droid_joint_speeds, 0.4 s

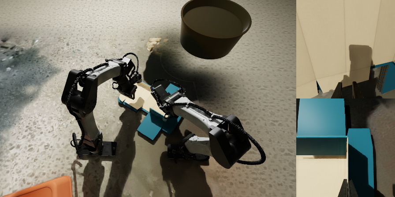R joints 38 69 39 -49 27 67, 213 -158 82, 41 -25 -88, -52 -86 0, 1. L joints -20 104 72 -59 17 12, 281 72 66, -12 -28 -95, -51 -81 30, 15. Camera -166 -41 842, 50 2 -87, 4 -100 0

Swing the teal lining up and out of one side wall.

[0.00, 0.00, -0.01, 0.01, 0.00, 0.00, 1.00, -0.07, 0.12, -0.07, 0.12, 0.45, -0.04, 0.95]
